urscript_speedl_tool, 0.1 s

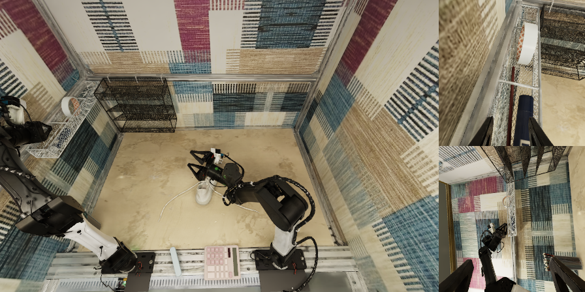R -121 641 447, -88 -19 44, -24 97 -6, 85. L -633 468 461, -15 56 81, 98 -1 19, 40. Camera 884, -1 78 63, 100 1 0

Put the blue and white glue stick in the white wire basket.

speedl(in_tool([0.000, 0.000, 0.000, 0.00, 0.00, 0.00]), a=5) # right
rq_move(23) # right
speedl(in_tool([0.006, 0.106, -0.154, 0.28, 0.17, -0.16]), a=5) # left
rq_move(144) # left
